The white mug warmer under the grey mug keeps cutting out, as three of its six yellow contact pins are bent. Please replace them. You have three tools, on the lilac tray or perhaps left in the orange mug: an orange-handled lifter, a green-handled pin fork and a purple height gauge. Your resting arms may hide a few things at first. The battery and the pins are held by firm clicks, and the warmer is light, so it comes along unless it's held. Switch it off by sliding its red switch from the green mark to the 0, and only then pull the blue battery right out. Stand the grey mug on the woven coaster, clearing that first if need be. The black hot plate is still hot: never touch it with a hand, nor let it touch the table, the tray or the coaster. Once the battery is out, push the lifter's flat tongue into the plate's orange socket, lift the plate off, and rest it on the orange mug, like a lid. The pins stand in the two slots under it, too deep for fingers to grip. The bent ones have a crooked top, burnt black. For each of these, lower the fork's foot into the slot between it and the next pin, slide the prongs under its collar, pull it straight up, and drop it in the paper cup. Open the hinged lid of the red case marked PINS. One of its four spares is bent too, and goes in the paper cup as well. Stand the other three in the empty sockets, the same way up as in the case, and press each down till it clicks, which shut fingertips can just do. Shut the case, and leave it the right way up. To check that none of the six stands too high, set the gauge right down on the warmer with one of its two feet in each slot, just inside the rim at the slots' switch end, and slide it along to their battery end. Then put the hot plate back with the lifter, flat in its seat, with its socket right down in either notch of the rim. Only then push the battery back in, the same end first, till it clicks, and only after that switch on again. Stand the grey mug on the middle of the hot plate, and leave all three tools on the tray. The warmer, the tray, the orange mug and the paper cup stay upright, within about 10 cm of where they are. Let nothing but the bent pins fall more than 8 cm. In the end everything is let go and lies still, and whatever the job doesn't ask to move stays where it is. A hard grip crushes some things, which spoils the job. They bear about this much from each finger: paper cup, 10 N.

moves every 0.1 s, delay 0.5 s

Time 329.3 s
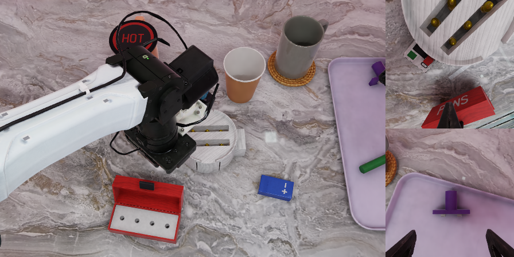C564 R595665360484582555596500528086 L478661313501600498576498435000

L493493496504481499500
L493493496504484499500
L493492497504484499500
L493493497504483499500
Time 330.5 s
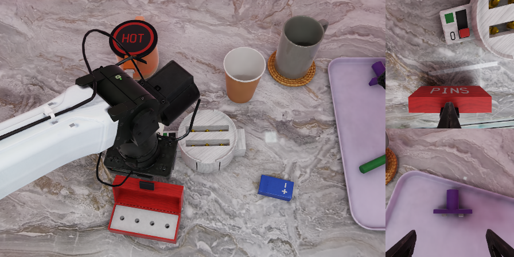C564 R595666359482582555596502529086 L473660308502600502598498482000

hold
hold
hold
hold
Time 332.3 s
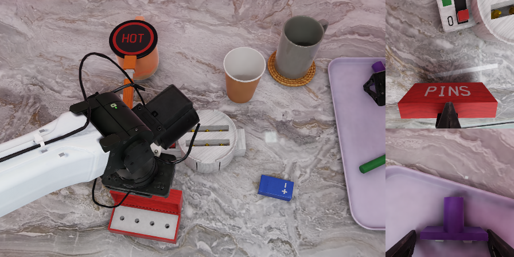C564 R594680364481582554596503529087 L472662302503600507598498481000

R502499504 L496505480506498499500
R501499502 L496509483506497499500
L497512483506497499500
L498514487507497498500
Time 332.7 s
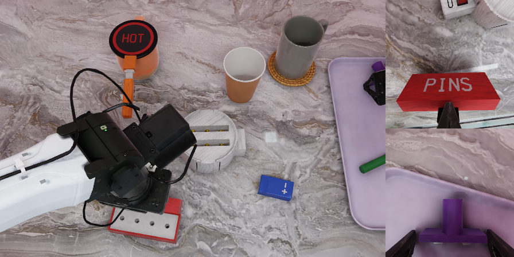C564 R594680365481582554596502529087 L471661296504599510598498480000

L499516489507497498500
L500514493508497498500
L502511496508497498500
L503496502507497497500
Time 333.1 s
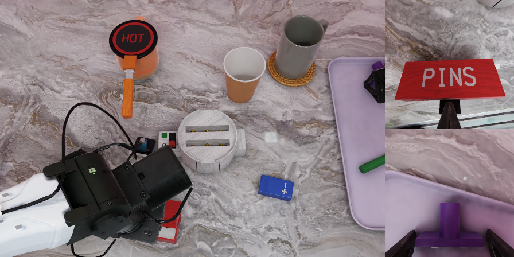C564 R594680366482582555596502528087 L469663287505599515598499479000

L503483507506497497500
L504480514505498498500
L505483519503499500500
L505494521
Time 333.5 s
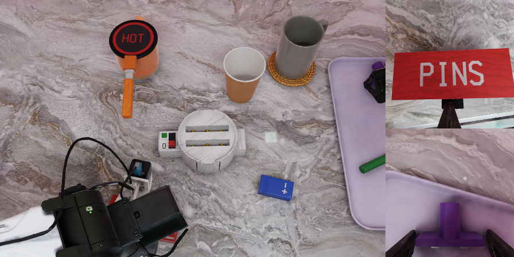C564 R594680366483582555596502528087 L467668282505598521598500479000

L502503519
L503507514
L504507509
L504508505
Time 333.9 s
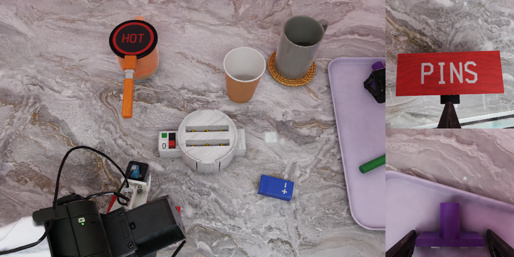C564 R594680366483582555596502528087 L468665283508596526598497480000

L502508503
L500511501
L500512499
L500512499
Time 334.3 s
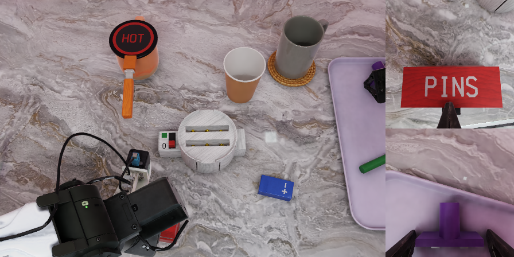C564 R594680366483582555596502528087 L469666287507596527598498482000

L500509500
L500506501
L501505501
L500505501
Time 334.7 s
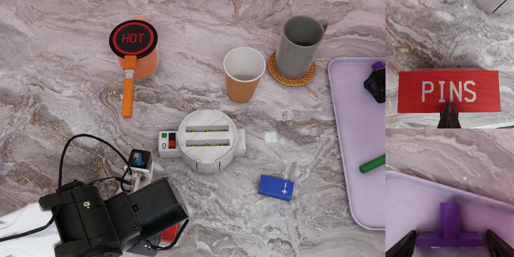C564 R594680366483582555596502528087 L469667287508596527598497482000

L500505501
L500505501
L500504501
L500502501
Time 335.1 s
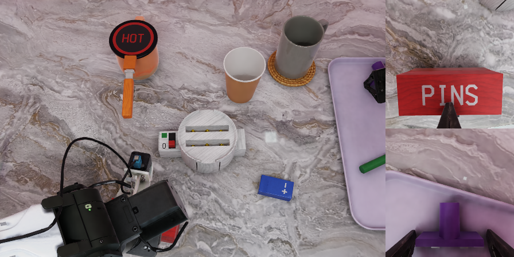C564 R594680366483582555596502528087 L469668287508596527598497482000

hold
R500500500499500500460 L500488501
R500500500499500500460 L500474501
R496487497500499501460 L506463509498501493514
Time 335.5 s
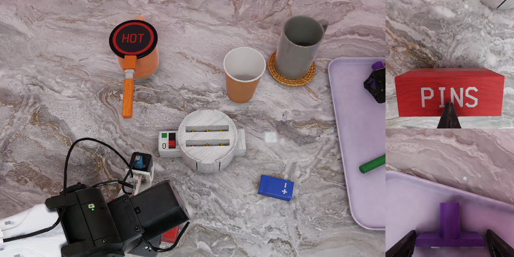C564 R594680366483582555596502528087 L469669287507596527598498482000

R491474494501497502460 L512457517496501486509
R479470488503493504460 L513463518495502482515
R468468483506489505460 L514470515493504482508
R458474477507486507490 L517476511493507481506
